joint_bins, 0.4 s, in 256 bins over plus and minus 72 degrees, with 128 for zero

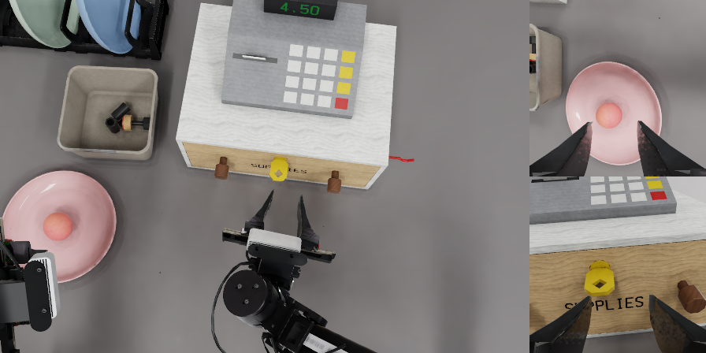R joints 59 106 48 37 62 23, 347 -31 125, 97 -12 -20, -13 -99 -6, 44. L joints 12 56 65 -74 16 95, 215 302 201, 41 -17 -90, -91 -11 -40, 32. Camera 160 5 907, 28 0 -96, 6 -100 2

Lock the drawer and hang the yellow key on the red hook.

127 144 126 173 126 101 137 128 128 128 128 128 128 95
